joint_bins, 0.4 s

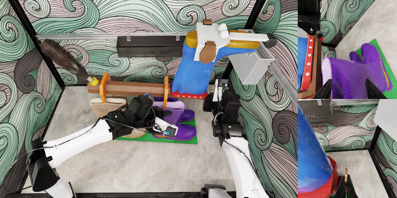R joints -5 63 56 -11 -2 1, 377 -331 310, 95 -5 -30, -6 -100 -3, 3. L joints -56 96 87 -22 9 70, 270 -129 276, 36 -78 -51, -58 24 -78, 54. Camera -127 -56 888, 64 1 -77, 0 -100 -1

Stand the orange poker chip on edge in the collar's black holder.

128 128 125 131 128 128 0 128 128 128 128 128 128 149
